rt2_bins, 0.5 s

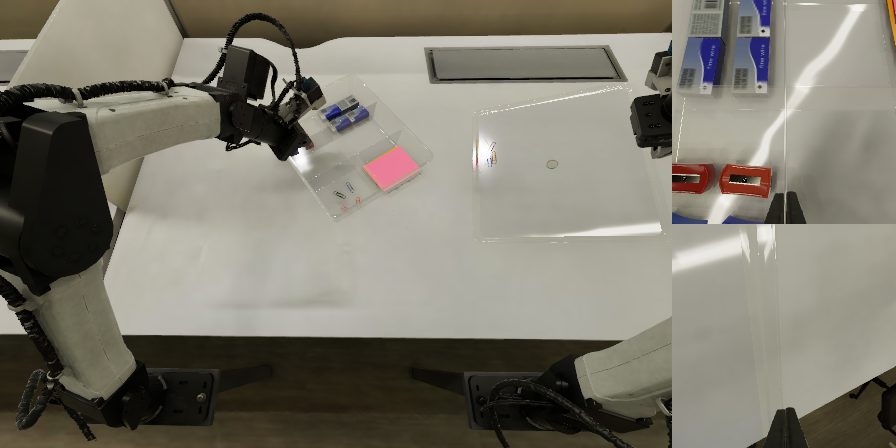R 350 -480 184, -2 -40 -91, -16 -90 40, 1. L 483 75 49, 36 -54 -76, -83 -56 0, 2. Camera 64 -2 552, 41 2 -91, 1 -100 -2

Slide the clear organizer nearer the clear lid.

0 132 129 128 125 127 127 255 113 130 129 126 127 105 255
